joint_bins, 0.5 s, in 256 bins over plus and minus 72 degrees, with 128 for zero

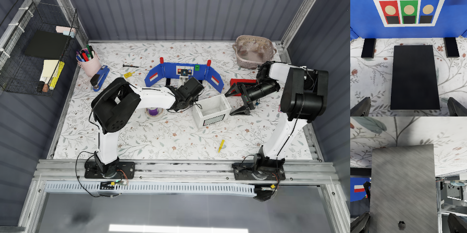R joints -6 109 68 -75 -53 61, 267 -198 92, -17 82 -54, -98 -19 2, 90. L joints -52 112 68 -13 -32 -37, 354 2 52, 71 -4 -70, -8 -100 -2, 90. Camera -196 23 840, 47 2 -88, 1 -100 -1

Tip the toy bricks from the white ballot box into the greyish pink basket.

132 127 125 135 127 133 255 128 127 128 128 128 128 255
